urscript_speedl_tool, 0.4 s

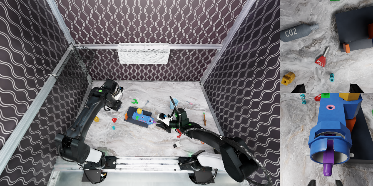R 127 785 337, -81 53 26, 31 0 95, 22. L -165 663 414, 8 94 33, 89 8 -45, 54. Camera 890, 0 79 62, 100 0 0

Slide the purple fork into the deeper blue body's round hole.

speedl(in_tool([0.011, 0.008, 0.019, -0.02, 0.00, 0.01]), a=5) # right
rq_move(189) # right
speedl(in_tool([0.000, 0.000, 0.000, 0.00, 0.00, 0.00]), a=5) # left
rq_move(107) # left
